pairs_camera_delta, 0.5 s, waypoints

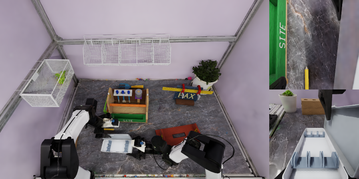R -28 330 782, -95 7 29, 12 -81 58, 67. L -144 234 814, 53 52 67, -9 82 -57, 89. Camera 872, -2 -64 -77

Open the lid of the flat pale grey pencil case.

R: grip=-17 | L: position x=-3 y=-2 z=+0 rotation rx=-0.2 ry=-0.8 rz=+2.1 grip=+1
